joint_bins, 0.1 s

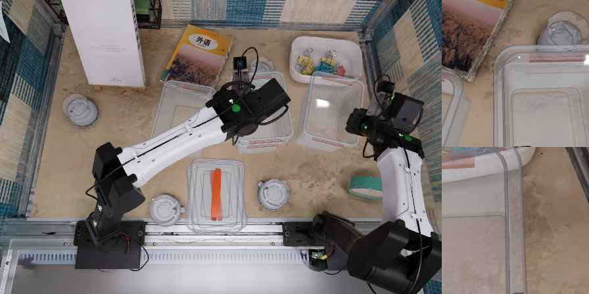R joints -22 71 50 -29 -9 -3, 324 -406 147, 63 -8 -77, -23 -97 -9, 2. L joints -58 118 116 -60 -35 -55, 344 -63 211, 67 -2 -74, 5 -100 8, 0. Camera 1 3 877, 30 -2 -96, 0 -100 3

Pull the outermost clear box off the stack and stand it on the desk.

128 128 126 130 128 128 0 128 128 128 128 128 128 0
